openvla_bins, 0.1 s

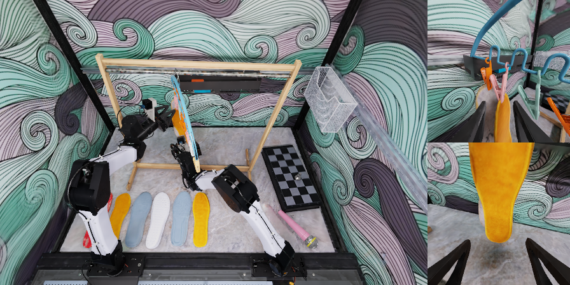R -137 3 977, -15 -71 68, 97 -23 -2, 85. L -194 -144 862, 66 -67 35, 74 50 -45, 42. Camera 880, 0 -65 -76

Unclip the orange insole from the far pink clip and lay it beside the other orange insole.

128 126 129 129 128 128 236 128 128 128 129 128 128 118
